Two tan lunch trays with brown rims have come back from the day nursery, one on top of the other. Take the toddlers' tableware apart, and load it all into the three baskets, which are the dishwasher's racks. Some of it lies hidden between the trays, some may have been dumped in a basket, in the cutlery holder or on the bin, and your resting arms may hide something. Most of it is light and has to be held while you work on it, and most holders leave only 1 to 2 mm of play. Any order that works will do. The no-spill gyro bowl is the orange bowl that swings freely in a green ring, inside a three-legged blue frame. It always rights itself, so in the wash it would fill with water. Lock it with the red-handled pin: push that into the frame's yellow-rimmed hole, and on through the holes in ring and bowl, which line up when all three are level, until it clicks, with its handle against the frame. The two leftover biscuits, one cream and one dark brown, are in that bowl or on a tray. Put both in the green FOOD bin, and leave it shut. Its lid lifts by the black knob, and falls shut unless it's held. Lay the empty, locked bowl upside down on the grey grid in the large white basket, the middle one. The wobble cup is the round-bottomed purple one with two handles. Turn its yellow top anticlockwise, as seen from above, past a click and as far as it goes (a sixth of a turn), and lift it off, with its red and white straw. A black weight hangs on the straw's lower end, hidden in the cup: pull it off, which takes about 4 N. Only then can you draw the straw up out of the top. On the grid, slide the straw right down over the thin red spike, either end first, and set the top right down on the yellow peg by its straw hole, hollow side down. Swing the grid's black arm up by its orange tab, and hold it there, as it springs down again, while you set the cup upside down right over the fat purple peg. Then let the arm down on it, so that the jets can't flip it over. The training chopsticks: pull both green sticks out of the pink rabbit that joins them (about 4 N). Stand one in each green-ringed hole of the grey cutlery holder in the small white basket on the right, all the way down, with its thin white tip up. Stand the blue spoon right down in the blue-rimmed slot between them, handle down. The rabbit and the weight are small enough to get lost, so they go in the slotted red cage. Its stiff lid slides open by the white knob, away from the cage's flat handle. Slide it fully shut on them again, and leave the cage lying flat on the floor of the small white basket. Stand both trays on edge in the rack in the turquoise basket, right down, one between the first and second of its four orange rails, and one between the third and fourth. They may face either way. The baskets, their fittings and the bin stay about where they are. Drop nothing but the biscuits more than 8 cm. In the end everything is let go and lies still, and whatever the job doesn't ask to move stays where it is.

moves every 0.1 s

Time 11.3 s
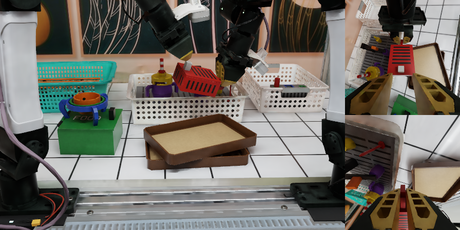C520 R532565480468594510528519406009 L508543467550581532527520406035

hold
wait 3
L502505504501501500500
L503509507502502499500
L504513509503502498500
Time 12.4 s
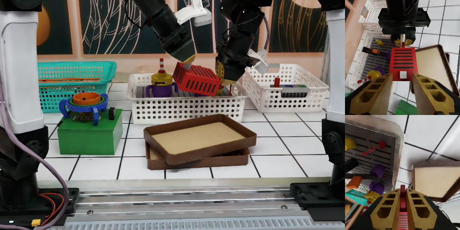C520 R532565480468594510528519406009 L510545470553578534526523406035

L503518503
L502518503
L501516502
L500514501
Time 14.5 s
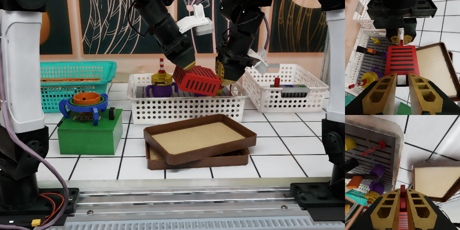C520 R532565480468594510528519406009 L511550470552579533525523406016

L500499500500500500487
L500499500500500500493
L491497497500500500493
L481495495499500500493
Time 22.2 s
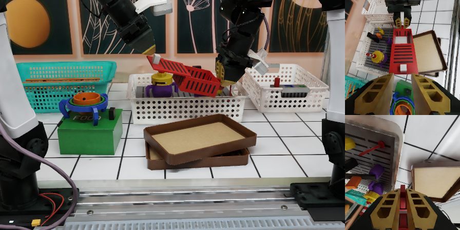C520 R532565480468594510528520406009 L487538462552579532525522406030

L500501502
L500501502
L501501502
L501501501
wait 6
R510503498503486494492
R519506496507472488492
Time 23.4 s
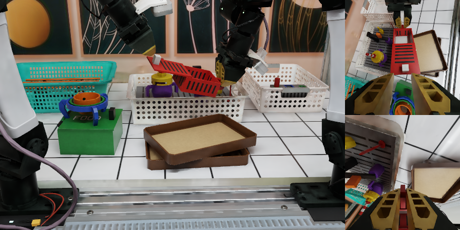C520 R532565480468594510533521408009 L488539462552579532525522406030

R524508493510457484492
R529509492510449482492
R532510490509445482492
R534511489507443482492
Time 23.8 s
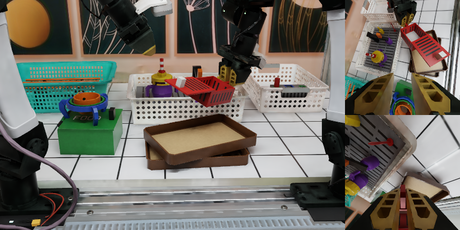C520 R536566478474596508568524430009 L488539462552579532525522406030

R533512489506441483492
R533512487504440483492
R532514487502441483492
R533516486500442483492
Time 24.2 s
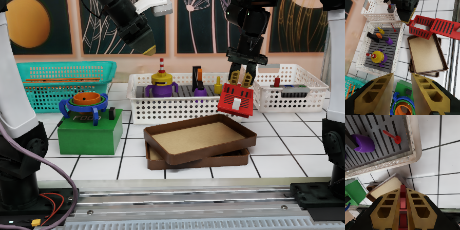C520 R543568477484599504597517485009 L488539462552579532525522406030

R532518487499447484492
R531521488497452484492
R528528489497459484492
R526534490497464484492
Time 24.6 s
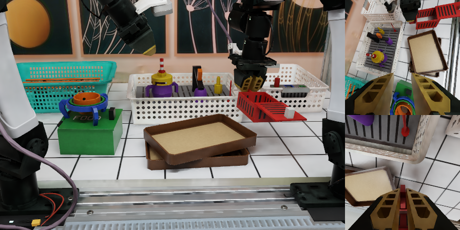C520 R548572474493600501595507529009 L488539462552579532525522406030

R522542491497476487492
R516543497498486490492
R511538501500493492492
R508534504500496493492
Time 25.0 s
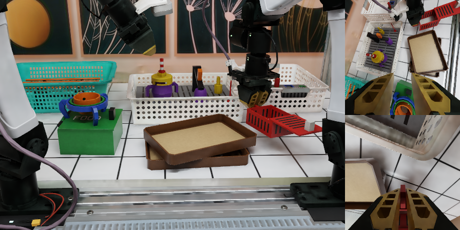C520 R551580471498600499591502541009 L488539462552579532525522406030

R507532503499498494492
R508532502498498494492
R509532499497498494492
R509532498497498494492
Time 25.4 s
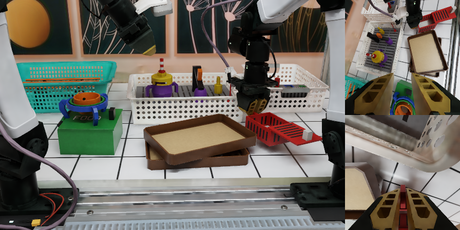C520 R551585472498600501591501542009 L488539462552579532525522406030

R508527497497498494492
R508521497497498494492
R508517498497498494492
R509516497497498494492
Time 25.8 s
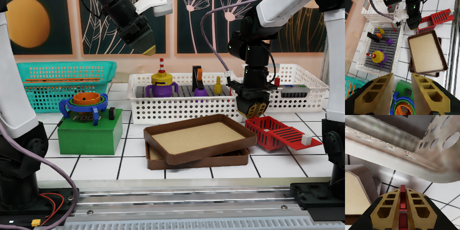C520 R551588473498600501591501542009 L488539462552579532525522406030

R509516496496498494492
R509516495496498494492
R508514495496499494492
R506508496498499496492
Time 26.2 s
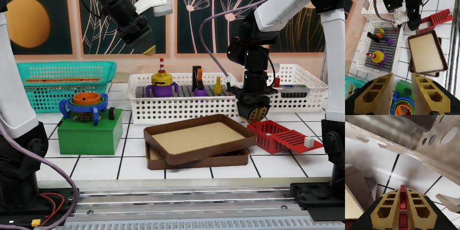C520 R552591472501600499590500544009 L488539462552579532525522406030

R505503498499500497492
R505503498
R505503498
R502501499499500499492
R500500500500500500492
R500500500500500500518
R500500500500500500518
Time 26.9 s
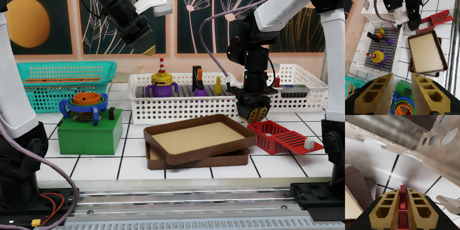C520 R552591472501600499590499544018 L488539462552579532525522406030

R500500500500500500514
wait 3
R499487498
R500475496498501500500
R492458499500503502500
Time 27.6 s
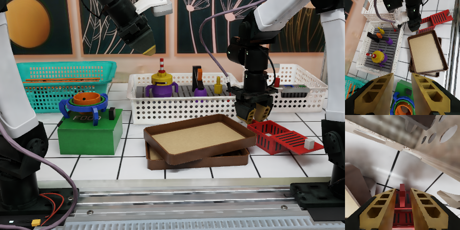C520 R553591472502600498589499545025 L488539462552579532525522406030

R484443502502505504500
R460435512508502510521
R439433515512497514521
R424438522515486518530
